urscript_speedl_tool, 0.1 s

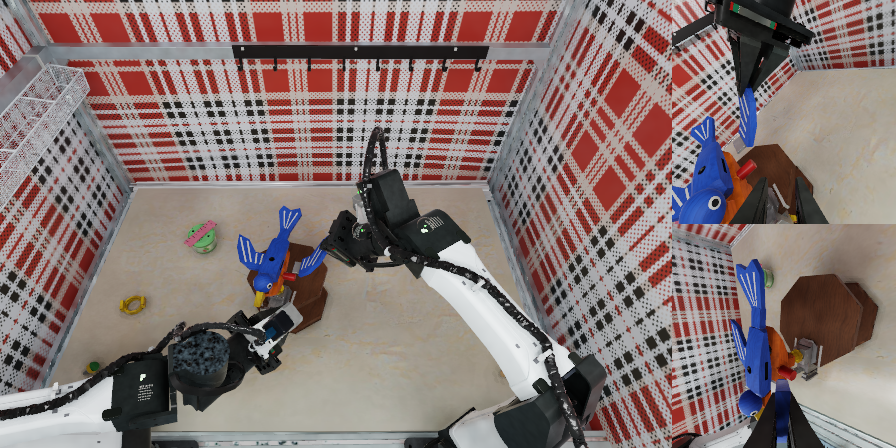R -14 576 422, -64 67 38, 68 72 -12, 7. L -76 598 299, 62 22 75, 62 44 -65, 19. Camera 876, 0 77 64, 100 -1 0

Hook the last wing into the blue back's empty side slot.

speedl(in_tool([-0.007, -0.012, 0.008, 0.01, -0.03, 0.00]), a=5) # right
rq_move(255) # right
speedl(in_tool([-0.006, -0.149, -0.129, 0.03, -0.27, -0.57]), a=5) # left
rq_move(201) # left
